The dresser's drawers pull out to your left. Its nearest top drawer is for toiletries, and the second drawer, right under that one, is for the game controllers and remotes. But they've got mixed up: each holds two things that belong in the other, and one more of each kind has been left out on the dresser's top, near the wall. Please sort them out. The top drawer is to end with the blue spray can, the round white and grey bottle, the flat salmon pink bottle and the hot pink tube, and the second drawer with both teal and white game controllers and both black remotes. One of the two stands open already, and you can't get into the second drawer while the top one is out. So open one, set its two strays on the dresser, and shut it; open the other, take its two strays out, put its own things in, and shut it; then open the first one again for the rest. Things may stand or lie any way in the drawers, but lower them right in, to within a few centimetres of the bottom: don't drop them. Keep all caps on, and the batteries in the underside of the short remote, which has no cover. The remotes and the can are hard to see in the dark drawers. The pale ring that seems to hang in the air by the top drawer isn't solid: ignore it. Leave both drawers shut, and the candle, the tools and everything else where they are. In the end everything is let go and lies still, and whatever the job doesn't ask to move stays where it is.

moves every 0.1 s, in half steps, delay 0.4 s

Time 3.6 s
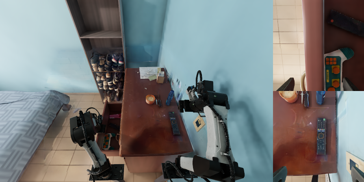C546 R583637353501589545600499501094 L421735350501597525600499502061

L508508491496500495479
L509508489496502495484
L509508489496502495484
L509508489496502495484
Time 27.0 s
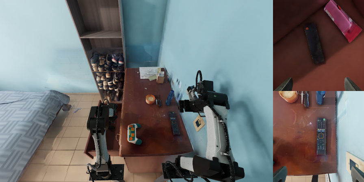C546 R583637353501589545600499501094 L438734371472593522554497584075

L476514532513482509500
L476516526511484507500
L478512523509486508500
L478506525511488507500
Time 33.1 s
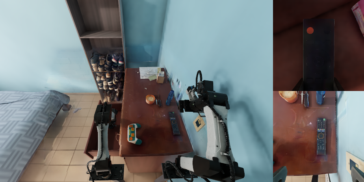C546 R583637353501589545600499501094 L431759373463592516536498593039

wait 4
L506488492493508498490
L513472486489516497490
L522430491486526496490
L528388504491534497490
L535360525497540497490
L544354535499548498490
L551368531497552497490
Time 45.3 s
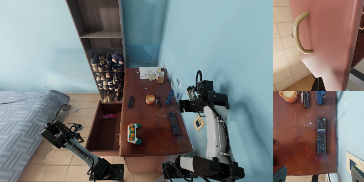C546 R583637353501589545600499501094 L393731323562578501578438498000

L528494467492498481500
L526492469493498483500
L526492469493498483500
L526488469493498483500
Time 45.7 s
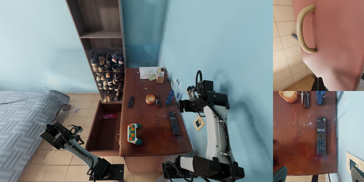C546 R583637353501589545600499501094 L394734321563577501577437500000

L521484473494498485500
L520482475494500485500
L518480478496500487500
L518480478496500487500
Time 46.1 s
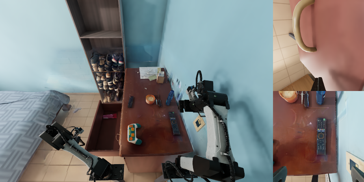C546 R583637353501589545600499501094 L395736320565576501576435501000

L517478480496500487500
L519478480494500487500
L519478480494500487500
L520478484494500487500
L519478488494502487500
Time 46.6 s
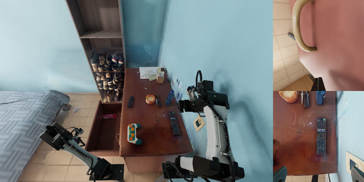C546 R583637353501589545600499501094 L395736319565576501576435501000

L514482492495502491500
L509488495498500494500
L502494499
hold
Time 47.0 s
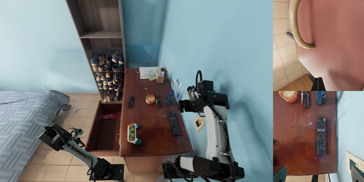C546 R583637353501589545600499501094 L396735317568573500573432502000

hold
L497498503
L497498503
L497498503
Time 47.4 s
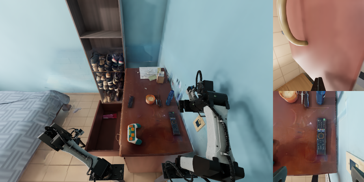C546 R583637353501589545600499501094 L398734316570571499571430503000

L497498503
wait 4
L509500503501500498500
L522500504500500492500
L530498504500500487500
L537498506502500485500
L542494508501498477500
L547492511500496471500
L555490515499496461500
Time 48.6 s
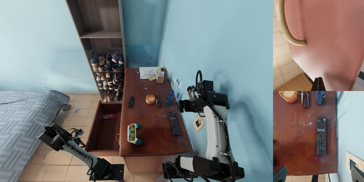C546 R583637353501589545600499501094 L399734316571570499570429503000

L560490520499494454500
L578480523496492445500
L597468524492490438500
L619472521492492431500
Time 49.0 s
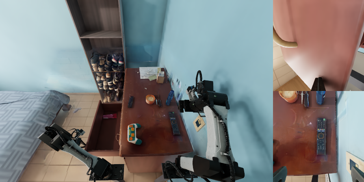C546 R583637353501589545600499501094 L402733316576565500565424504000

L639476518492494423500
L660478511491496421500
L642470506488498431500
L646470501487498433500
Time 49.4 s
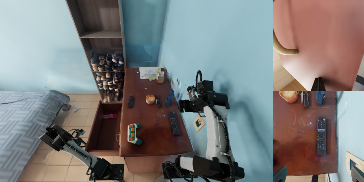C546 R583637353501589545600499501094 L403735319580559505559420502000

L617470501486500444500
L620468498486500454500
L627464494486500460500
L631462491485500465500
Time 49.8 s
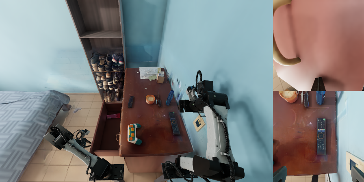C546 R583637353501589545600499501094 L416737321589545506545411500000

L634460488485506469500
L629458485484508473500
L618458484484506475500
L616460484483504478500
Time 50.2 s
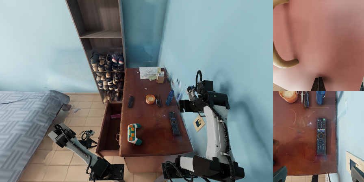C546 R583637353501589545600499501094 L429737321593534509534406501000

L616462484481504478500
L614464483480504481500
L618464482480504481500
L620466481480502481500
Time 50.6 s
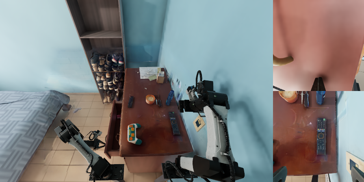C546 R583637353501589545600499501094 L444735320596529506529404500000

L595468482480500481500
L587470483478500483500
L579474485481498485500
L574480489485500490500
